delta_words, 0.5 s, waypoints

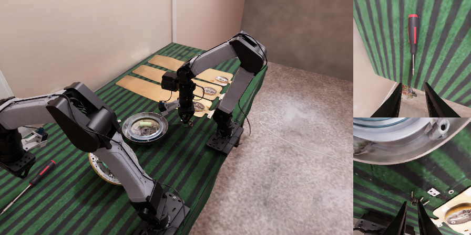R 38 657 801, 0 100 0, -8 0 100, 23. L -490 577 451, -28 96 7, 88 29 -38, 46. Camera 700, 0 63 78, 100 0 0

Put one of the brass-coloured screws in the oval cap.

R left 4 down 13 away 2 tipright 1 close 1 L right 0 tipaway 0 close 1
